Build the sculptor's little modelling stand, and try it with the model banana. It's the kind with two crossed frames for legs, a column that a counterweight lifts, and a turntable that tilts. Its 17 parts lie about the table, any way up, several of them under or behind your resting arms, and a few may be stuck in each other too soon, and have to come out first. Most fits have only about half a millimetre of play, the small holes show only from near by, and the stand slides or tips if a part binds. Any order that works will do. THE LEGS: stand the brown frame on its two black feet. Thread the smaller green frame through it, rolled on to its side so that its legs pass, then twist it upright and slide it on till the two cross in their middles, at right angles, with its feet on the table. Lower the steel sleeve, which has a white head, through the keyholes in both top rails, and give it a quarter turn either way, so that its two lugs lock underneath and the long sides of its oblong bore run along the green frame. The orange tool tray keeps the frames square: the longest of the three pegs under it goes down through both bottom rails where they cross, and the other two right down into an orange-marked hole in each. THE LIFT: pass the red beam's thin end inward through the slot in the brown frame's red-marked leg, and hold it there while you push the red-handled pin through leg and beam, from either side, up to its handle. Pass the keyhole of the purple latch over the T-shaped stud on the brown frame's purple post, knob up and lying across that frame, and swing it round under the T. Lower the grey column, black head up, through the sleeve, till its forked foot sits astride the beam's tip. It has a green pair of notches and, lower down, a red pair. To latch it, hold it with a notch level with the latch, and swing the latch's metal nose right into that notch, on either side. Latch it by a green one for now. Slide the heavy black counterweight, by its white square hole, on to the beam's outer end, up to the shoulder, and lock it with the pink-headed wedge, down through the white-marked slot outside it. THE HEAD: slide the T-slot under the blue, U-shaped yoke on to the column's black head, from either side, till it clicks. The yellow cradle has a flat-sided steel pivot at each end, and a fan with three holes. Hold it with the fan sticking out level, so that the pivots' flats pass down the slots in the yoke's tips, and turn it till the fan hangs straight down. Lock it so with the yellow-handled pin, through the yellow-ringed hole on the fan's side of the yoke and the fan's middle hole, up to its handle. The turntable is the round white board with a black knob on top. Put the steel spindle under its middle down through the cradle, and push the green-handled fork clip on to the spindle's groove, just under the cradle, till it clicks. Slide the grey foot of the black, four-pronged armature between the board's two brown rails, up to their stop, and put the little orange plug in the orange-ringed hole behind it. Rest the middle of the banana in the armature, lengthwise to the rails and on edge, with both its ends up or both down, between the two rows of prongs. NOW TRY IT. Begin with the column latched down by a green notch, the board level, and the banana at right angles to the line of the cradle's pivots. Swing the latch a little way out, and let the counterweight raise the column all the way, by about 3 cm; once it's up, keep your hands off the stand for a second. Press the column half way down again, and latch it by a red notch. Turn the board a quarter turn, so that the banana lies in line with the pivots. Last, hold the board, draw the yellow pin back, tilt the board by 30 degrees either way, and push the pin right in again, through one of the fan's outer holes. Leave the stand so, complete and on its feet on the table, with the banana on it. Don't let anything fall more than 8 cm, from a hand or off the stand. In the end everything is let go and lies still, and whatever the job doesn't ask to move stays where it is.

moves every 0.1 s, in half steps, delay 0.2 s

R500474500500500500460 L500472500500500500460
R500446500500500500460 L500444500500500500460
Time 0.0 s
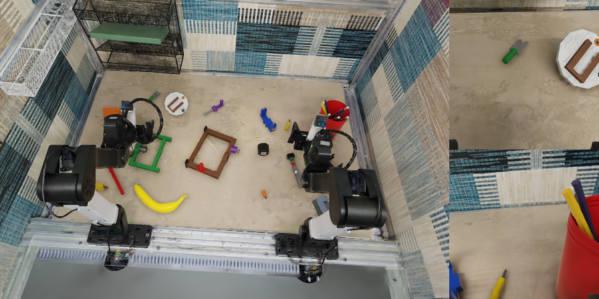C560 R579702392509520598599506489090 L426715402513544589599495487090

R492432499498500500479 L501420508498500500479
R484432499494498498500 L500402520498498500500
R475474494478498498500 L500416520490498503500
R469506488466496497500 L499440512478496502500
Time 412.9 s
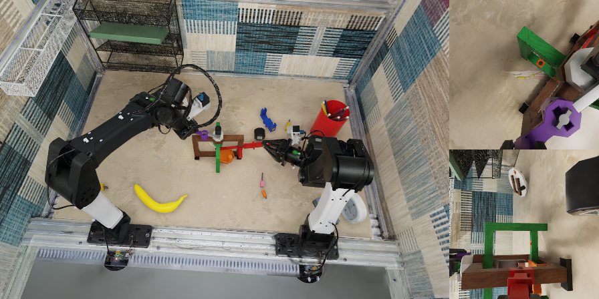C560 R540714380416517552519598499013 L479695380541586531562499421014

L504500502
L504500502498500500490
L504500502
R504502502 L506500502
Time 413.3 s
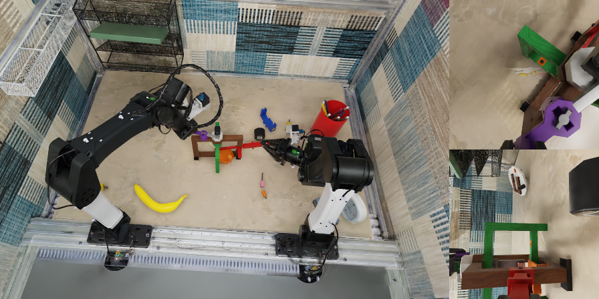C560 R540714380416517551520598500014 L479695379538587531562501422014

R504502502498502502490 L506500502500500498490
R504502502 L506500502
R504504502498502504490 L506500502
R504504502498502506490 L506500502502500498490
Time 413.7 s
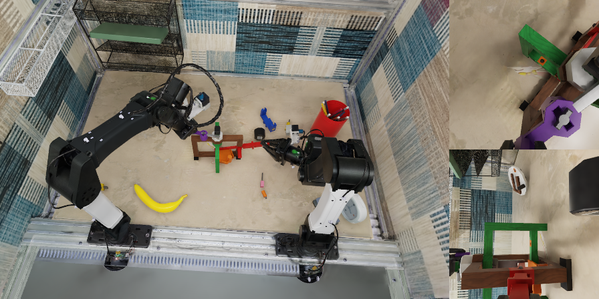C560 R540714380416517551520598499014 L478695379538587531564500423014

R504504502498502506490 L506500502
R506504502500502506490 L506500500
R506504502500502506490 L506500500502500498490
R506504502500502506490 L504500500
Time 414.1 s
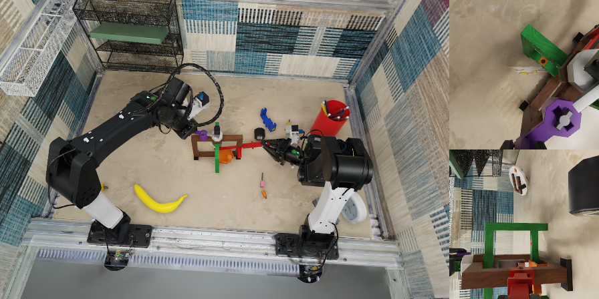C560 R539715380416516551518598499014 L478695380537587531565500424014

R506504502
R506502502500502504490 L502500500502498498490
R506502502
R506502502498502504490
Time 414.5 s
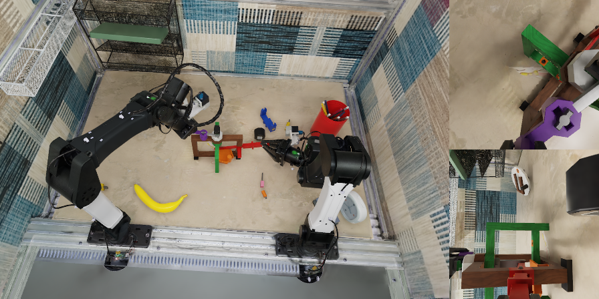C560 R540715380415514551516599500014 L478695380537587532565500424014

R506504502498502506490 L500502496
R504504500498500506490 L500502494
R502504500498500506490 L500502494498496502490
L499502492498494502490
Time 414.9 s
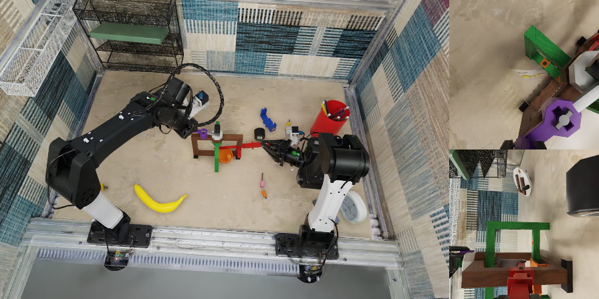C560 R540715380415512551514599501014 L478695381538586534566500425014

L500502494498492502490
R502500502 L498504494498490500490
R502498502496502498490 L498504494498488500490
R500496502496502494490 L498504494498486500490
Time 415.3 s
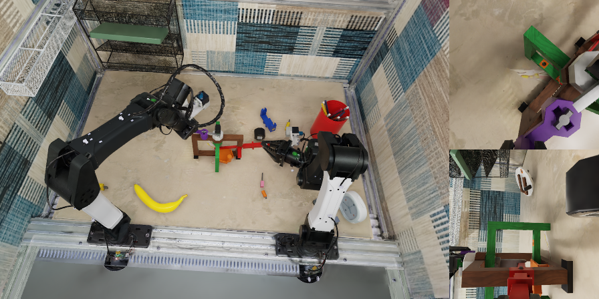C560 R540716380415511551513599501013 L479694380537586534567500426014

R498494502497502490490 L498502496498486500490
R498492502499502488490 L498502498498486500490
R498492502501500490490 L498502500498488500490
R496494502501500492490 L498500500500490500490
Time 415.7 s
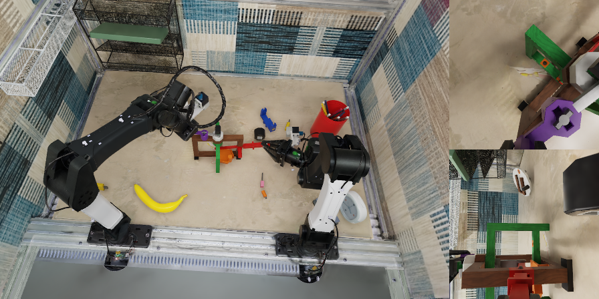C560 R540715380415513552515599499013 L479695379535587535571500429014

R496496502504500494490 L496500500498490498490
R496496502506500494490 L496500500498490498490
R496496502506500496490 L496500500498490498490
R496496502506500496490 L496500500498490498490
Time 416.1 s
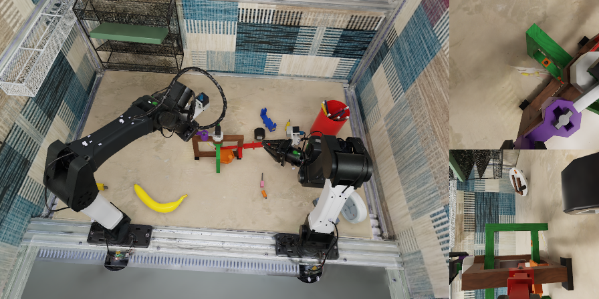C560 R540715380416515552516599497013 L479695379535587536571501429014

R496496502506500496490 L496500502498492498490
R496496502 L496500502498492498490
R496498502 L496500502498494498490
R496498502
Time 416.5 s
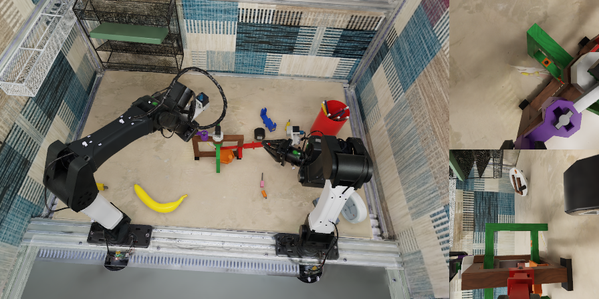C560 R540715380416516552518598499013 L479695378534587536572501431014

hold
hold
hold
R498500500500500500521 L500500500500500500521
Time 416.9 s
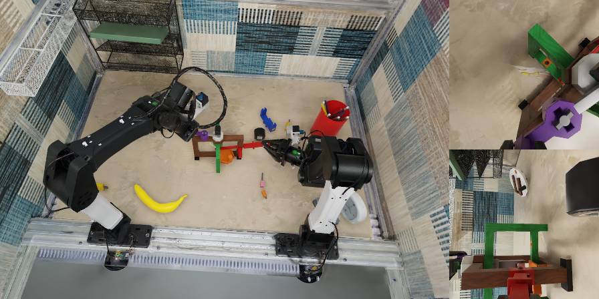C560 R540715380416516552518598499014 L479695378534587537573500432014

R500500500500500500521 L500500500500500500521
R502500500500500500517 L500500498500504502517
R514498503 L500500496502510506500
R516496505 L500500496502512506500
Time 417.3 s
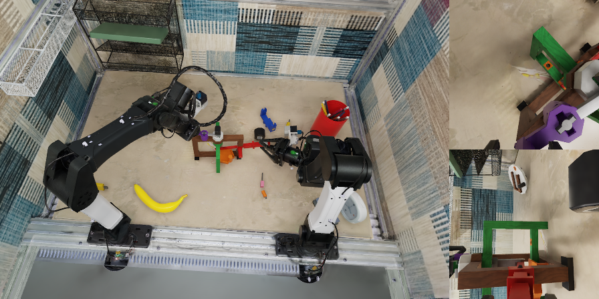C560 R538715380415517551519598499033 L479695379534586538577498436033

R516494505 L500500496502512506500
R526492500 L495490492502510506500
R534490495 L491482489500508504500
R539490487 L489472485500506502500
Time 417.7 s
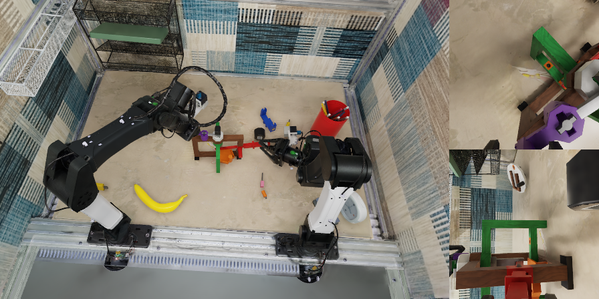C560 R538715380415517551519598498033 L479695379534586538576499435033

R535490481 L489460485
R526494478 L489452489
R520494478 L489448491506502498500
R519496480 L489454493506502498500
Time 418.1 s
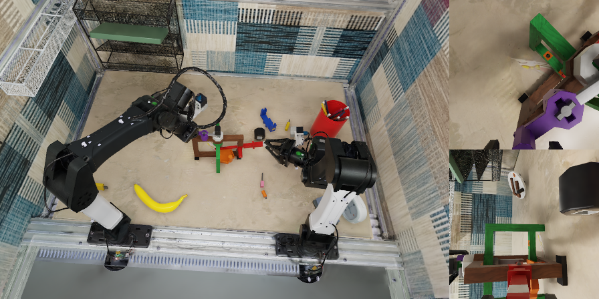C560 R544714379417517553520598499033 L477695377532588535574500433033

R519494480 L489458493
R519494482 L489462493
R519494480 L489460493
R513496485 L492462495
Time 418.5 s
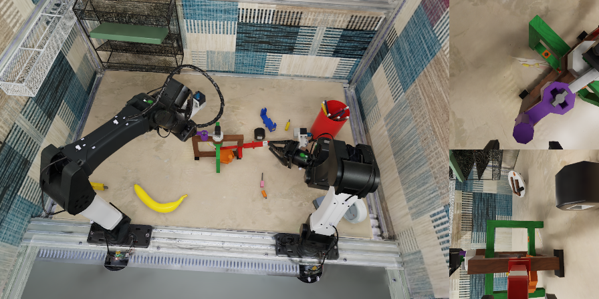C560 R546714377417517553520598499033 L476691376532588535574501432033

R507498487 L492468497
R503498490 L494472500
R503498492 L496474500
R505496492 L496474500
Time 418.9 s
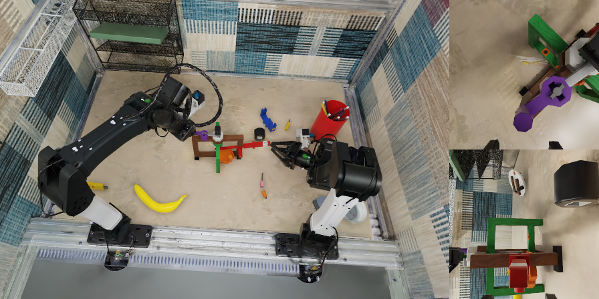C560 R548714376417517553520598499033 L476689375532588535573501432033

R505496492 L496474502504500496500
R504496494 L496478502504498496500
R502496496 L498486500
L502496498
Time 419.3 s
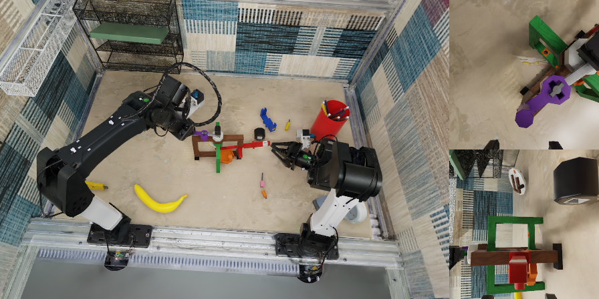C560 R548713375416517552519598499033 L475687375532587536574501432033

hold
hold
hold
hold
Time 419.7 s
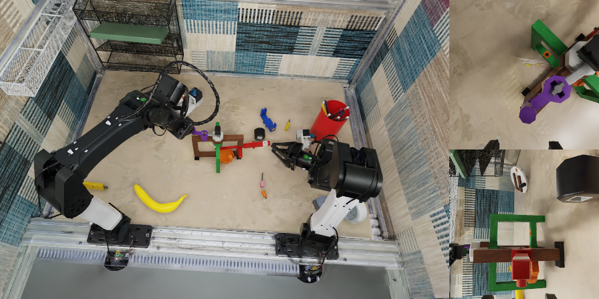C560 R548713375416516552518598500033 L475686375533587537574501433033

R502484502500504498510
R506466504500506496510
R508454505502508494506
R513456507498510494500
R515460509493512493500
R517456511493514491500
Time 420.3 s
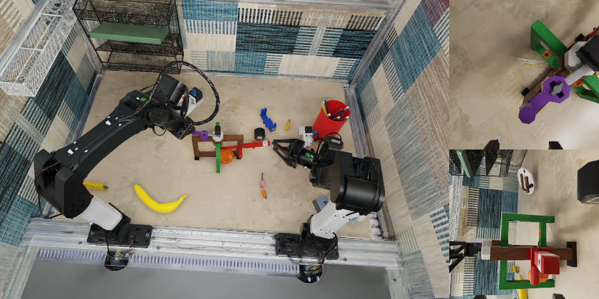C560 R549706374416516553520598503043 L475686375533587537574501433033

R517448507495516488500
R516446505493516489500
R516448501491516487500
R516448499489516485500
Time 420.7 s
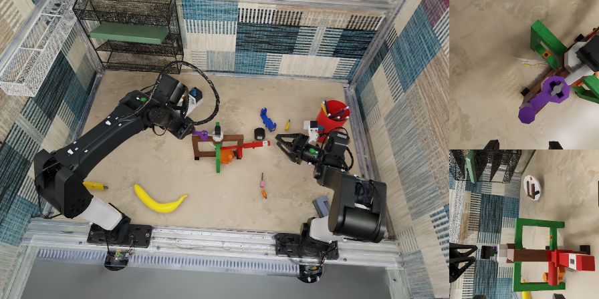C560 R550696374419518556524597504043 L475686375533587537574501433033

R513450493489516483500
R513450489488516481500
R511454485488514479500
R509452485488512475500
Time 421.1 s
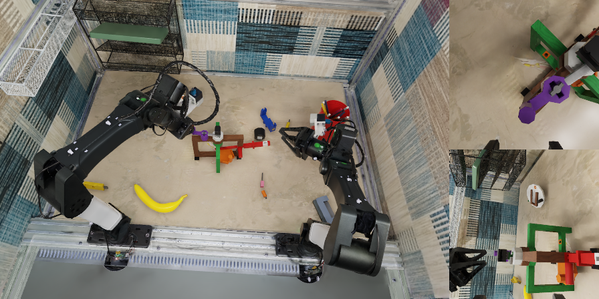C560 R551685372424523561531595503043 L475686375533587537574501433033

R509452485490510471500
R509452485489510469500
R509456491489506463500
R510458497487504459500
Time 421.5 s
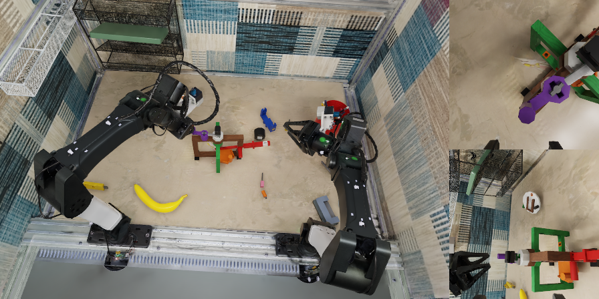C560 R553673370431531565542591501043 L475686375533587537574501433033

R513468513486498455500
R516482527484496451500
R518502545482492449500
R519512557484488447500
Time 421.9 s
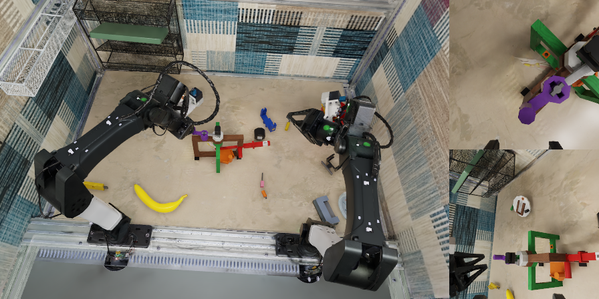C560 R553662371438544565558581501043 L475686375533587537574501433033

R516526569486484449500
R514536575486482449500
R511536557489486461500
R509540557491486463500
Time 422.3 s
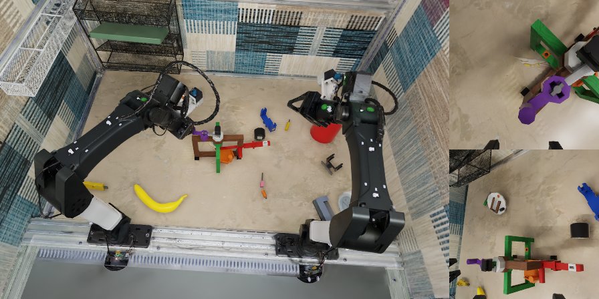C560 R555661381445561558575566502043 L475686375533587537574500433033

R507544560491486465500
R501540564493486466500
R499554566491484467500
R497562564491484467500
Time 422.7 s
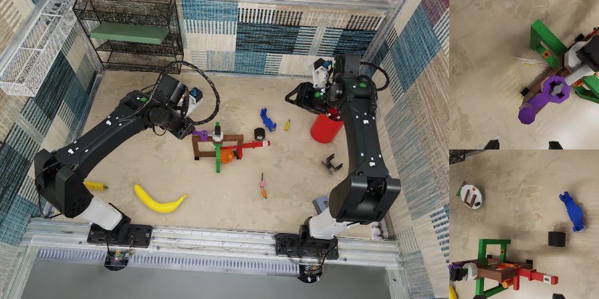C560 R556666391452572551585553506043 L475686375533587537574500433033

R497562568493484466500
R493570567491482469500
R493574563491482469500
R491576561491482469500
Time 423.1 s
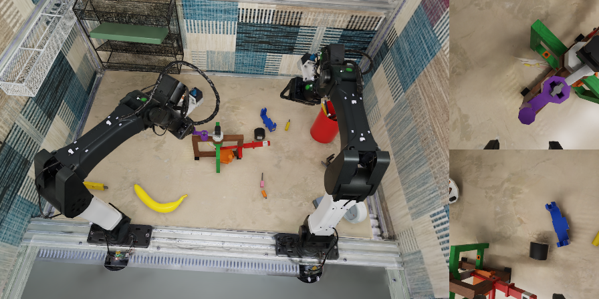C560 R555675401458579544590541512043 L475686375533587537574501433033

R493558541494488474500
R491560539494488474500
R489566539494486474500
R484578551494482472500
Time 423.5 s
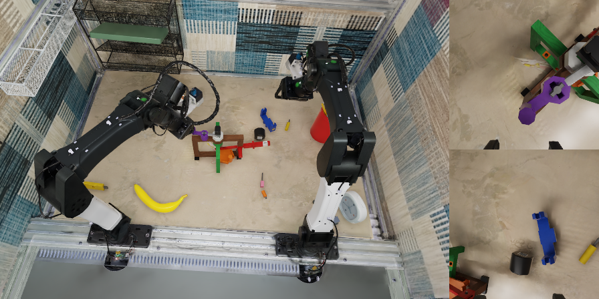C560 R553685409464585538593531519043 L475686375533587537574501433033

R487570537492486477500
R486576529490486475500
R486574527492486475500
R482576531494486472500
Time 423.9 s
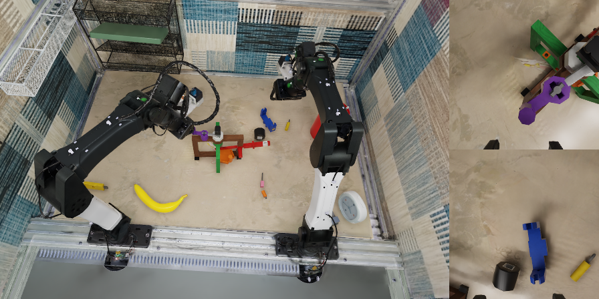C560 R551694415470589533594522526043 L475686375533587537574501433033

R484574525492488477500
R487568519492488477500
R491554517494490478500
R491548513494492480500
